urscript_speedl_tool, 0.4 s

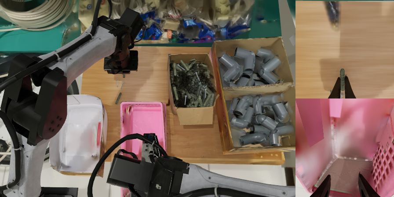R -6 657 7, -15 99 -1, 99 16 5, 42. L -83 715 363, 1 99 10, 100 -1 -1, 5. Camera 729, 0 94 35, 100 0 0

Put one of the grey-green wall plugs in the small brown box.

speedl(in_tool([0.000, 0.000, 0.000, 0.00, 0.00, 0.00]), a=5) # right
rq_move(138) # right
speedl(in_tool([0.007, 0.015, -0.092, -0.03, 0.01, -0.01]), a=5) # left
rq_move(255) # left
